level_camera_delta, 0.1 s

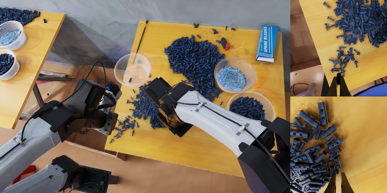R 27 704 178, 0 100 -2, 68 -2 -73, 10. L -177 645 191, 28 94 22, 88 -15 -46, 6. Camera 720, -10 92 39, 99 11 0

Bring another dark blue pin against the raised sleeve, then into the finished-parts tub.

R502503502501500499499 L500500500500500500496
